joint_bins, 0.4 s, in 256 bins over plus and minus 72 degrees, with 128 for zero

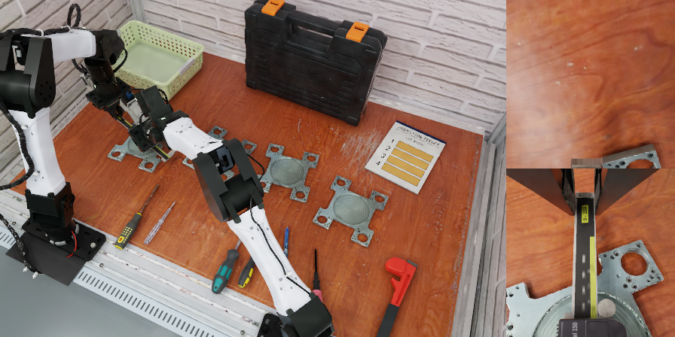R joints 56 150 127 -20 -8 -8, 315 291 46, 23 71 -67, 95 -31 0, 37. L joints 14 110 80 -60 1 -58, 344 390 49, 0 0 -100, 95 -31 0, 16. Camera -236 -295 882, 55 25 -80, 42 -91 0

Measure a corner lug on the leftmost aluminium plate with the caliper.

128 128 128 128 128 128 59 128 128 128 128 128 128 0
